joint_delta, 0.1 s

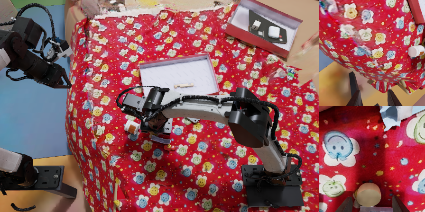R joints 69 126 100 -64 5 77, 163 -20 30, 9 -3 -100, -14 -99 2, 50. L joints -13 87 77 -73 23 11, 266 280 178, 3 -40 -91, -44 -83 35, 34. Camera -152 -13 894, 43 -2 -90, -1 -100 1

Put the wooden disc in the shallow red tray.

R500502486525503500501 L500500500500500500501
